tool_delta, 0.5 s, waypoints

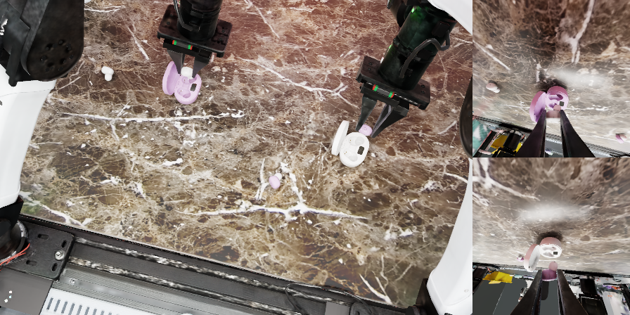R 200 635 344, -28 88 -39, 91 12 -40, 19. L -79 645 457, -22 97 -13, 96 19 -22, 19. Camera 700, 0 91 42, 100 0 0

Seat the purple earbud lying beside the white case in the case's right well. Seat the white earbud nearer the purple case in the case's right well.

R508500516500501501495 L505502507499503501496
